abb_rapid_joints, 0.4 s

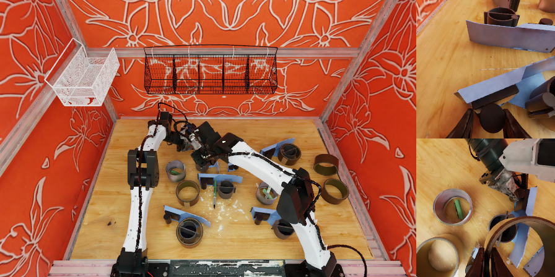R joints 47 128 122 -49 4 1, 396 108 153, 43 38 -82, 70 -71 4, 9. L joints -4 155 136 -57 56 73, 541 127 46, 8 -84 -53, -100 -10 0, 34. Camera -126 68 894, 64 0 -77, 0 -100 0
T_ROB_R: MoveAbsJ [47.0,128.0,122.3,-49.3,3.7,0.8], vmax, fine, tool0;
T_ROB_R: g_MoveTo 9.1;
T_ROB_L: MoveAbsJ [-4.4,154.7,136.4,-57.4,56.4,72.9], vmax, fine, tool0;
T_ROB_L: g_MoveTo 34.0;

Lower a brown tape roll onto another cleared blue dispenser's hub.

T_ROB_R: MoveAbsJ [46.4,133.3,126.1,-47.2,-0.7,-2.0], vmax, fine, tool0;
T_ROB_R: g_MoveTo 0.0;
T_ROB_L: g_MoveTo 0.0;
